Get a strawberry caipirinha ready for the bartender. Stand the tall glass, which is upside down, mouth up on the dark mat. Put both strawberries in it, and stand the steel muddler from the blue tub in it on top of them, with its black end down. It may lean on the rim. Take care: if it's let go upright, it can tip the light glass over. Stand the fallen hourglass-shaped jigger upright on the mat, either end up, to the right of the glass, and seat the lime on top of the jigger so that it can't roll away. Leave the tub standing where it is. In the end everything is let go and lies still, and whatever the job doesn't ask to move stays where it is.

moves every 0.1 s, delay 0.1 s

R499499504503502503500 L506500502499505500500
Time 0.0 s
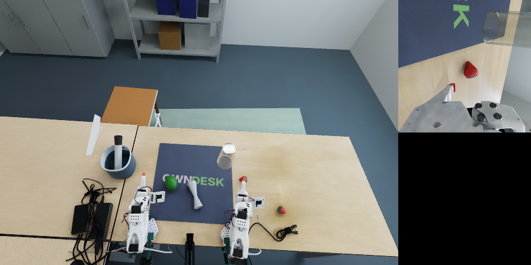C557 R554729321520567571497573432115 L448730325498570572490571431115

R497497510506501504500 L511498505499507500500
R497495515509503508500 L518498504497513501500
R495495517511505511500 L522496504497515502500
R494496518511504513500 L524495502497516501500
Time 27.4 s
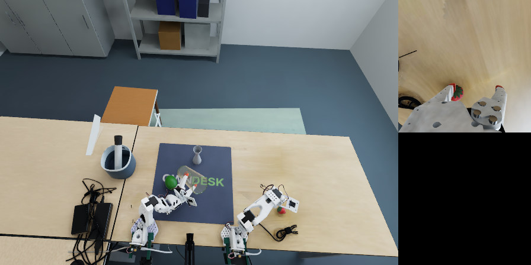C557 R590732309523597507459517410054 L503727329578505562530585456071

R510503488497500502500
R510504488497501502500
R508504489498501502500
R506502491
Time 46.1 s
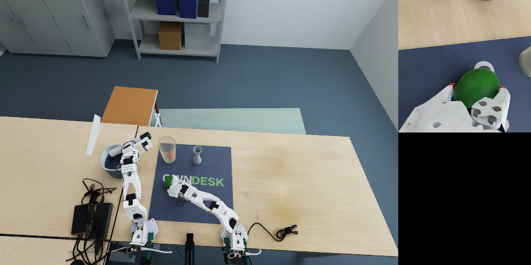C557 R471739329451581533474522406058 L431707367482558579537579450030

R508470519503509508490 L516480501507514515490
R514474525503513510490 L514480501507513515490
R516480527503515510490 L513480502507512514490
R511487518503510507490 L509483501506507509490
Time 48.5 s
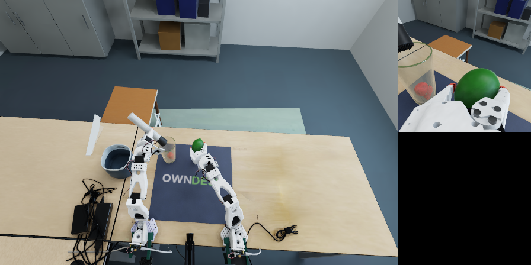C557 R500709365459542581412506452058 L453689374503525597420559487030

R500495499 L516482497511508515490
R499495499 L515482496512508515490
R499495499 L516482495512508516490
R500496499 L516483493512508516490
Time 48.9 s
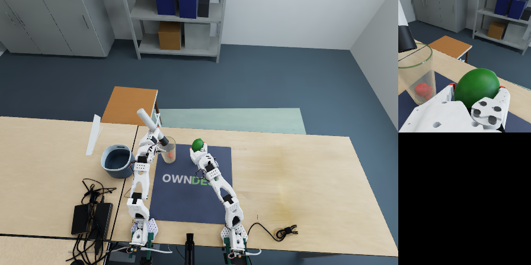C557 R500708365459542581412506452058 L459687375510517598408538502030

R500497500 L516481491513507515490
L515481489513507515490
L514482489512506514490
L509484491509504508490
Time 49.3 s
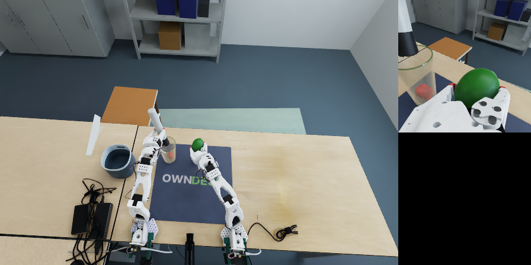C557 R500707365458541581412506452058 L464684373515510598402517514030

L508485491509503506490
L508485490510503507490
L508484490509504507490
L506484491508503506490
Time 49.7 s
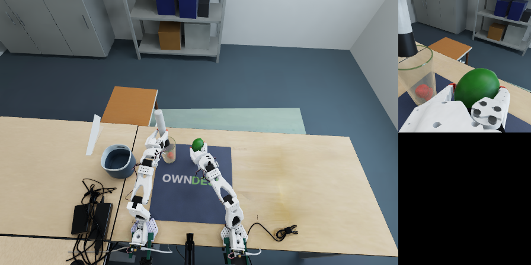C557 R500707365458541581412506452058 L467683371519506598402504519030

L505489492507502503490
L504493493507502501490
L502496494506501501490
L502492494505501500490
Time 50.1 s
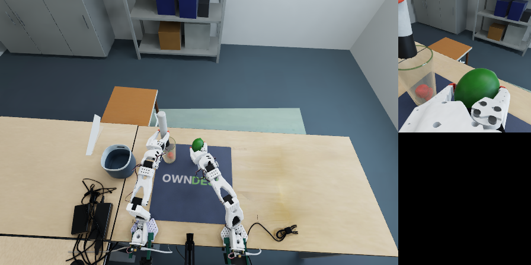C557 R500707365458541581412506452058 L468685370520505598402500520030

L502489495505501499490
L501487495505501499490
L501487495505501499490
L501488495505501499490
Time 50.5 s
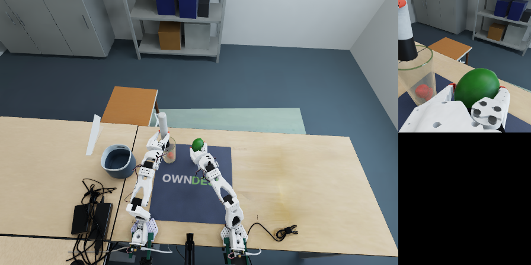C557 R500707365458541581412506452058 L468685370521505598402500521030

L501488495505501499490
L501491497503500500490
L500496499
L500497499
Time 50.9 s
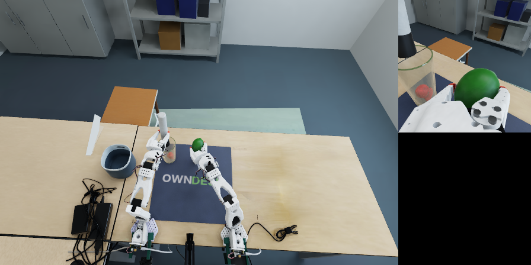C557 R500707365458541581412506452058 L468683369521501598402499521030

L500498499
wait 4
R498503499500499500490 L503506500500501502490
R495505498 L505512500500501504490
R495507498499498499490 L507521501500502507490
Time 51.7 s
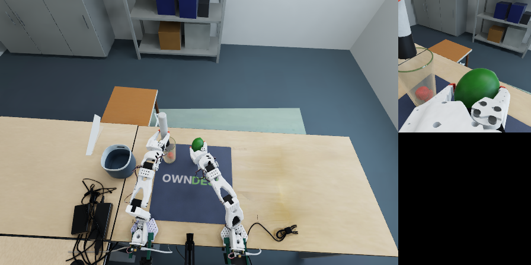C557 R500707366458538582412506452058 L470685369523501597403495523030

R498507499 L508525502500502508490
R497505498500499499529 L508526501499503508490
R497504498499499500529 L508526501499502509490
R497502498499499499525 L507526503499502509490
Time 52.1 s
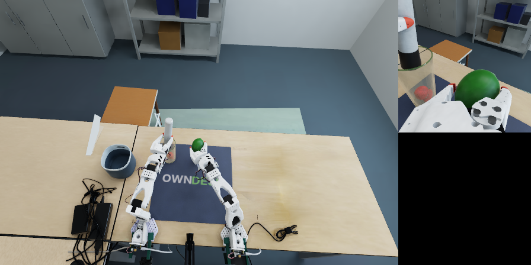C557 R500708366458538582412506452078 L472691369526501597405484526030

R496502497499498499508 L506526503498502509490
R498502490 L505525503498501509490
R500500482498497499500 L504523503498501509490
R506494474 L503520503498501508490
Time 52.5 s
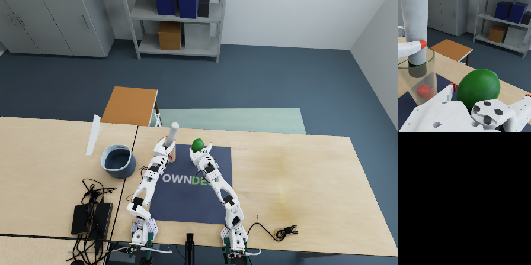C557 R500707363457539581413506451086 L474699370528504596408472528030

R511492469498498499500 L503518502499501507490
R506495480 L502512501499501504490
R507503480498499498500 L501508501498500501519
R512509473496499497500 L500506501498500500519
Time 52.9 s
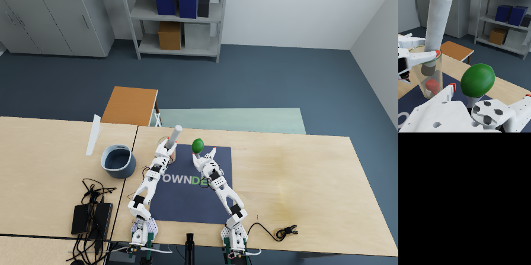C557 R504704354456539581413505451086 L475702370528505596410467528031

R515511469496499498500 L500506501498500501517
R516513468496499498500 L500509501497500501505
R510511478497499498500 L500509501496500501500
R510510479497499498500 L495508494496499501500
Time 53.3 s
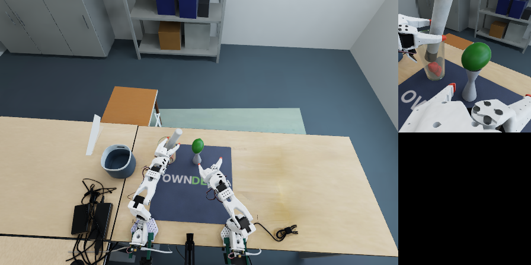C557 R510707343457541580413505451086 L475701370528504596410467528048

R514514472495499497500 L490505487497498501500
R510511478496499498500 L491503489
R510511479497499498500 L491501482
R513513474496499497500 L489499472
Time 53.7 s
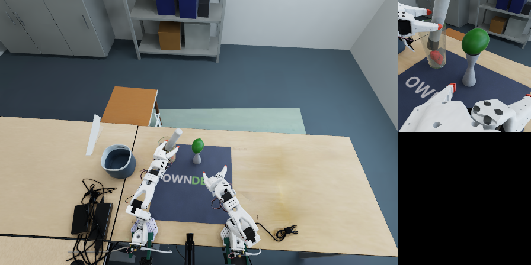C557 R516710334458545579413505451086 L473700364528505596410467528048

R509510481497499498500 L492500479498499500500
R505507488 L492511480491499503500
R505507487498499498500 L490518474486499505500
R504507490497499498500 L492513478490499503500
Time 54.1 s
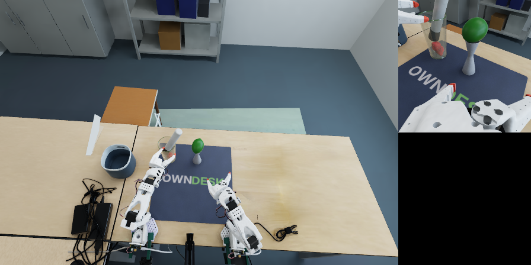C557 R519712328458547578413506450086 L470702353528515595411467531048

R501505495 L491515478488499503500
R500504497 L490517475486499504500
R500504498 L492514478489499504500
R500504498 L493512482491499503500
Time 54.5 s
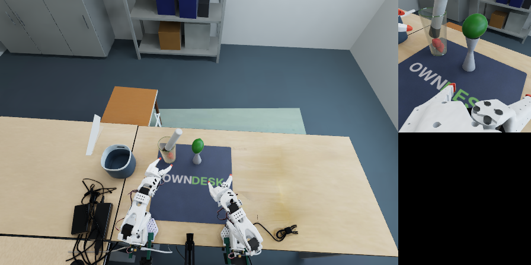C557 R520712327459547578413506450086 L467707344527529592412468535048

R499504498 L494511484492499502500
R499503498 L495509487493499502500
R500502498 L495508490494499502500
L496507491495499502500
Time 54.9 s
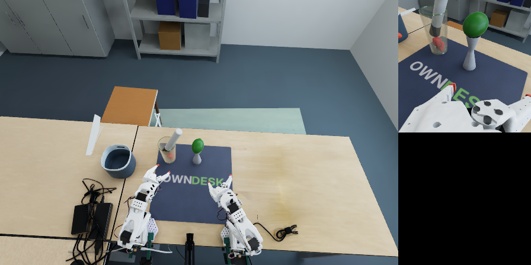C557 R520713327459549577414505450086 L465710339526537589413469538048

L497506493496499501500
L497506494496499501500
L497507494495499502500
L497506494495499502500
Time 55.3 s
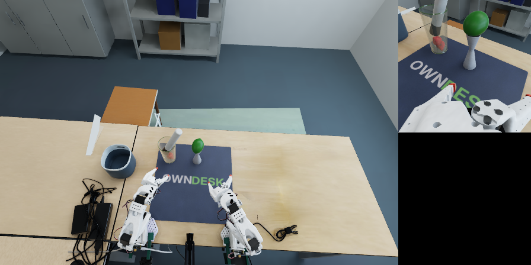C557 R520713327459549577414505450086 L464711336525542587413470540048

L497505494496499501500
L498503496
L498503498
L499504499
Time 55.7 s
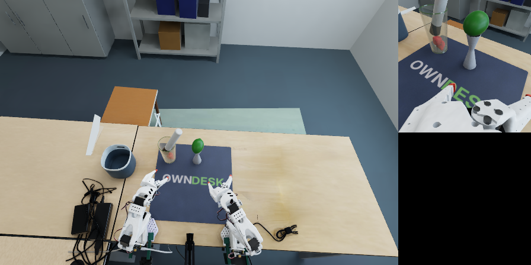C557 R520713327459549577414505450086 L464712335525543587413470540048

L499504500
L499504500
L499503500
L499502500
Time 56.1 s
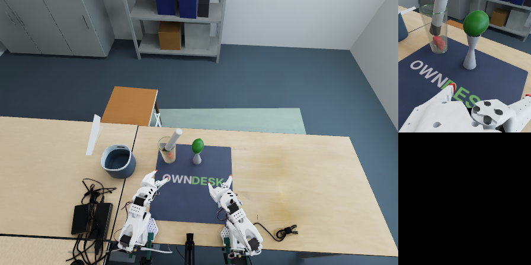C557 R520713327459549577414505450086 L464712335525544586413470540048

L499502500
hold
hold
hold
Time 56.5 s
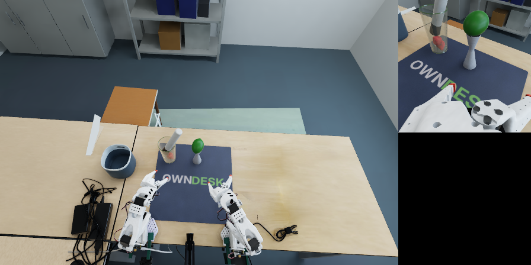C557 R520713327459549577414505450086 L464712335524544586413470540048

hold
hold
hold
hold
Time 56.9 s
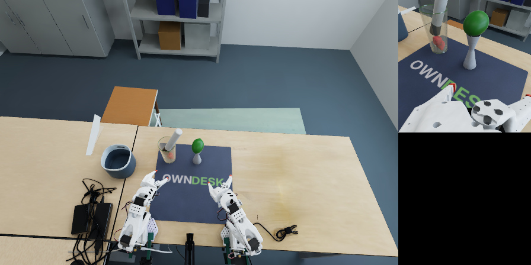C557 R520713327459549577414505450086 L464712335524544586413470540048

hold
hold
hold
hold
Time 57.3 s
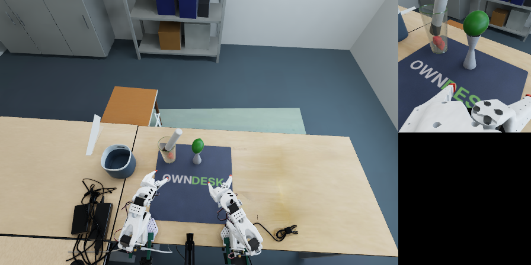C557 R520713327459549577414505450086 L464712335524544586413470540048

hold
hold
hold
hold
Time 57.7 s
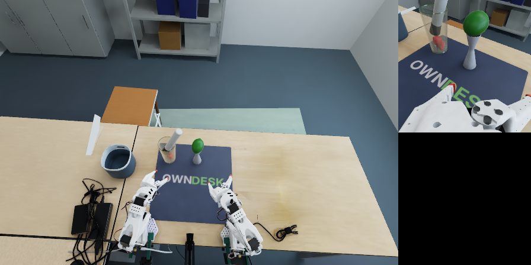C557 R520713327459549577414505450086 L464712335524544586413470540048

done
